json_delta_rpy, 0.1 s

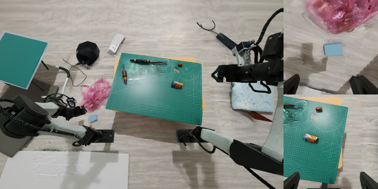R 274 -354 586, 44 0 -90, -1 -100 0, 94. L 160 510 192, 9 0 -100, 33 -95 2, 94. Camera 39 23 998, 32 0 -95, 0 -100 0

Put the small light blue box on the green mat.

{"left": {"position": {"x": -2.5, "y": -3.0, "z": -8.1}, "rotation": {"roll": 0.1, "pitch": 0.2, "yaw": 0.4}}}
